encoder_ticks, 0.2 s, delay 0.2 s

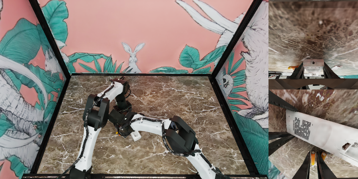R joints 61 133 104 -42 11 106, 281 136 17, 31 19 -93, -67 -65 -35, 16. L joints -24 140 116 -81 16 -48, 365 119 18, -34 -17 -92, 50 -87 -2, 48. Camera -109 61 881, 63 0 -78, 1 -100 0
2747,3563,3231,1573,2169,3249,16,1774,3639,3363,1124,2230,1501,48

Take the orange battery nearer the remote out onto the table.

2748,3545,3248,1535,2170,3249,14,1778,3633,3355,1128,2233,1494,30
